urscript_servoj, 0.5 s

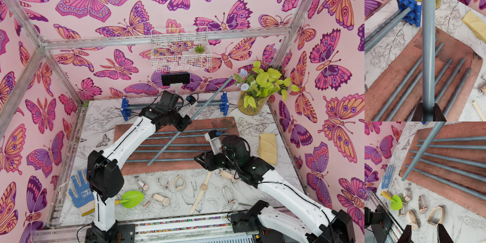R joints 33 56 41 -22 -22 30, 227 -86 198, 42 72 -55, 40 -69 -60, 29. L joints -36 117 110 -42 19 11, 402 -62 210, 30 -63 -71, -83 -54 12, 12. Camera -97 1 943, 56 -4 -83, -8 -100 -1
servoj([0.5786, 0.9806, 0.7222, -0.3857, -0.3814, 0.5186]) # right
rq_move(176) # right
servoj([-0.6367, 2.0361, 1.9140, -0.7335, 0.3256, 0.1859]) # left
rq_move(222) # left

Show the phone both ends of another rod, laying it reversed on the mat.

servoj([0.5378, 0.9842, 0.9059, -0.7950, -0.4011, -0.0804]) # right
rq_move(174) # right
servoj([-0.6906, 2.2752, 2.2308, -0.8363, 0.3437, 1.2164]) # left
rq_move(255) # left
